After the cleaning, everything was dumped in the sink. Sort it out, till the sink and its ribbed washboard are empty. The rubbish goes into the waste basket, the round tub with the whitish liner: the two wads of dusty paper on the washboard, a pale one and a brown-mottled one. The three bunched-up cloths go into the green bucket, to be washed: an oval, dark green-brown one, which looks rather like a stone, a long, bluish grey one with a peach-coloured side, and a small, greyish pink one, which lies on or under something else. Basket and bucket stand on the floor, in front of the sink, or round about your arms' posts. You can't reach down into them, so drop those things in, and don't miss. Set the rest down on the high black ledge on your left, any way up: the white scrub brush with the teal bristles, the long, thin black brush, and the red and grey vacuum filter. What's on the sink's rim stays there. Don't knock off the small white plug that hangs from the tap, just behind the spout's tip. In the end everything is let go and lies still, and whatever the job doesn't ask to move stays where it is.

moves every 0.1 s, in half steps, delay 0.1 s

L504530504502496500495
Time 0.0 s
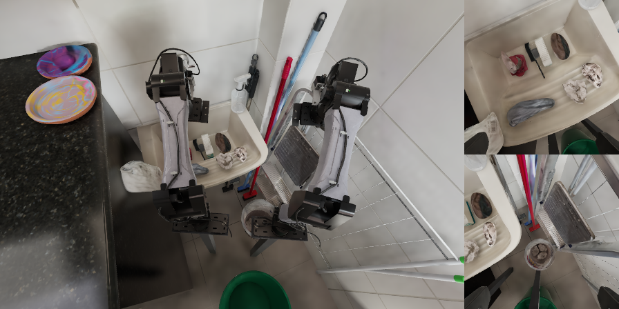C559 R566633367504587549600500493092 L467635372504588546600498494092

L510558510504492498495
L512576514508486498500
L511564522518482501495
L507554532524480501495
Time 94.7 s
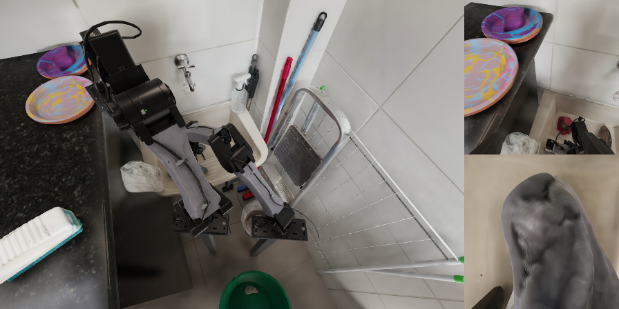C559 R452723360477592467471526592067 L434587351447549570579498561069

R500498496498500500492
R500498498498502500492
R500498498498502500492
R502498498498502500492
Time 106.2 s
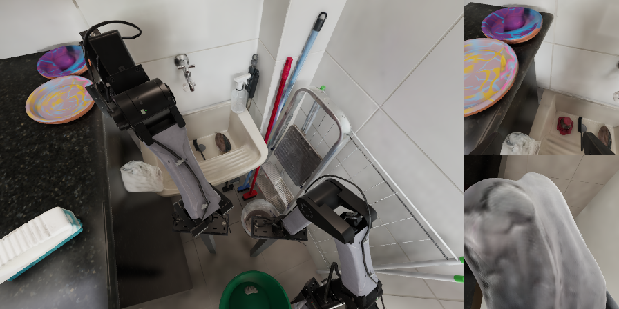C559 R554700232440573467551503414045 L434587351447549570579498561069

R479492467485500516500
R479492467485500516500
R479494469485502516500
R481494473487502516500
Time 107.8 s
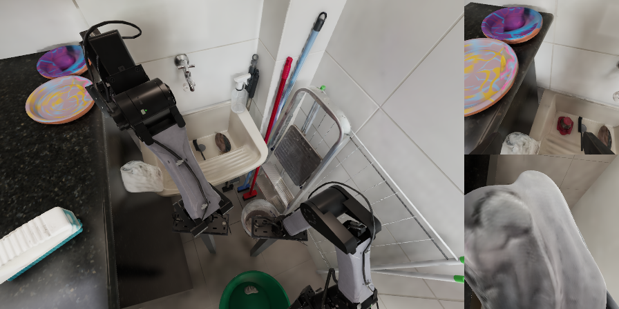C559 R549699227433565463549501413045 L434587351447549570579498561069

hold
R502500500500500498540
R502500500500500498540
R502500500500500498529
R502500500500500498508
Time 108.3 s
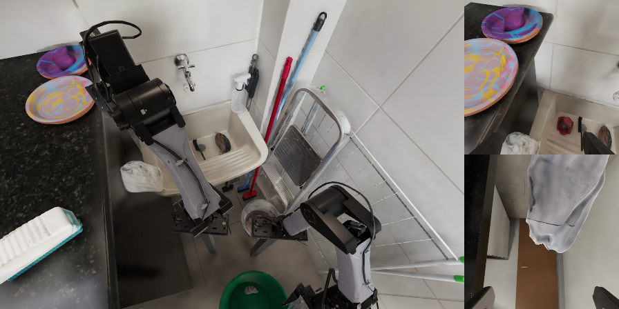C559 R549699227433565463549501413086 L434587351447549570579498561069

hold
hold
hold
hold
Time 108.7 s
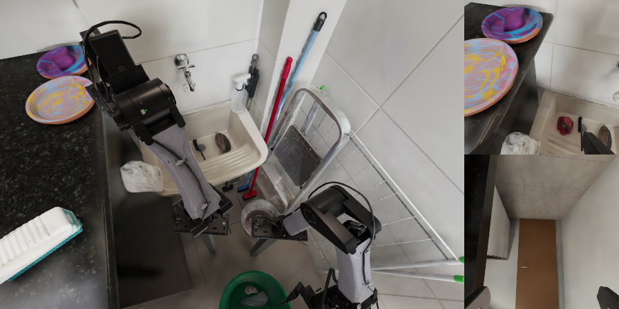C559 R549699227433565463549501413091 L434587351447549570579498561069

hold
hold
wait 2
R527498517504492492500
R553496534511486484500
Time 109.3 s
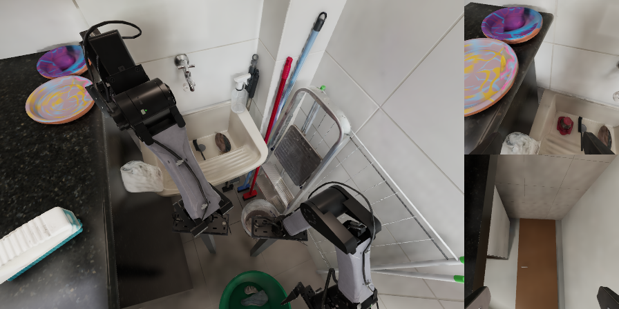C559 R549699227433565463549501413091 L434587351447549570579498561069

R572494550515480478500
R557494546513484482500
R554494552517486483500
R558496558519486483500
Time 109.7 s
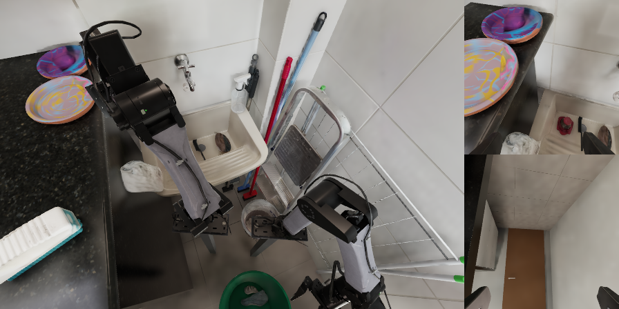C559 R558699231443572460557499418091 L434587351447549570579498561069

R572492566521482479500
R554490550515488482500
R552488552517488481500
R556488558519486481500
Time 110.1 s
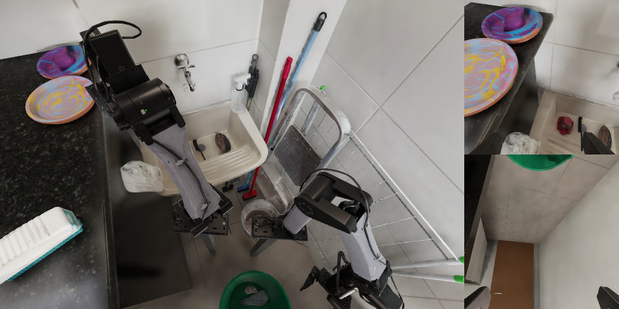C559 R568699238454579460565500424091 L434587351447549570579498561069

R570486568521482479500
R554488554517486483500
R548488558517488483500
R550490566519488483500
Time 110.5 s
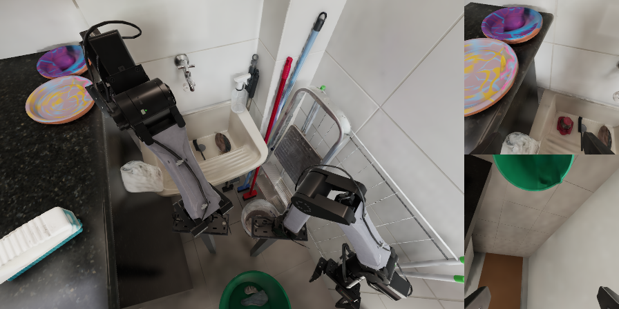C559 R577698245465585462572498430091 L434587351447549570579498561069

R562488578521482481500
R550488566518486485500
R544488569520488485500
R544488575522488485500
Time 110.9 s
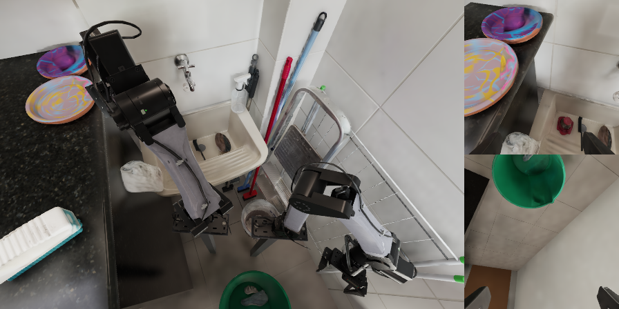C559 R585698254475590465578497438091 L434587351447549570579498561069

R551486588522484485500
R542486575520488487500
R536486579520490489500
R529486585522490489500
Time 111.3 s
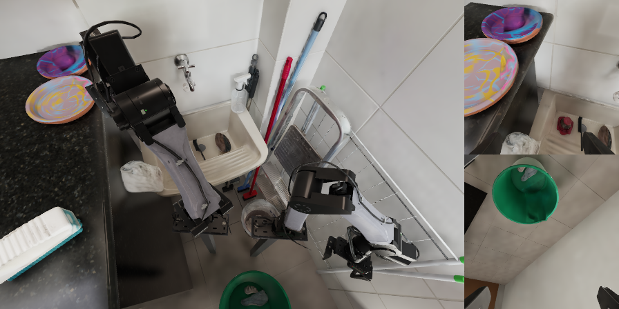C559 R593698264484594470583496445091 L434587351447549570579498561069

R533486597524488489500
R525486583522490491500
R521486585522492493500
R517486591522490493500
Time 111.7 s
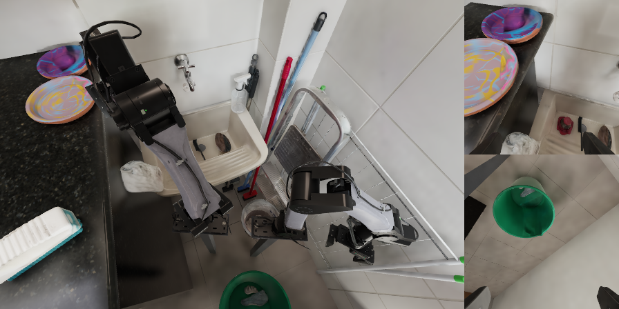C559 R598698275491597477588496452091 L434587351447549570579498561069

R519486605524488493500
R511486586522492495500
R507486586522492495500
R503486592520490495500
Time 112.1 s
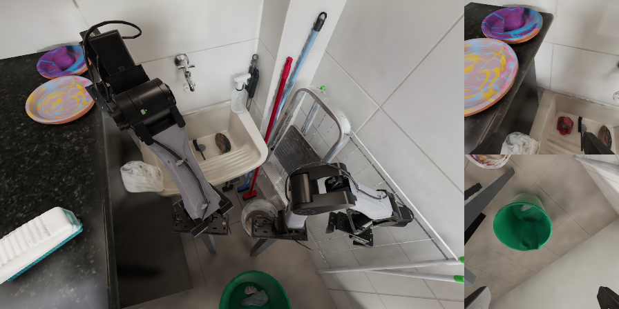C559 R602698287496599484591497459091 L434587351447549570579498561069

R503486606522484493500
R501486590520488495500
R495486586520490495500
R491486590518488495500
